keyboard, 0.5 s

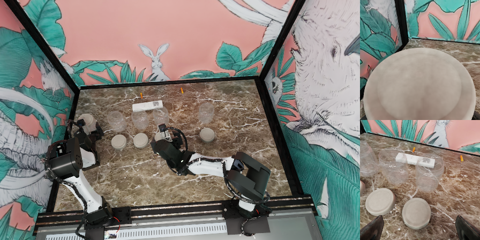R -92 850 400, -32 45 83, 93 -2 37, 90. L -500 934 497, -33 27 91, 94 0 34, 84. Camera 992, -2 87 49, 100 2 0

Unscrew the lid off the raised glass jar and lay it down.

L> d6 r85 w4 i5 e4 j3 x19
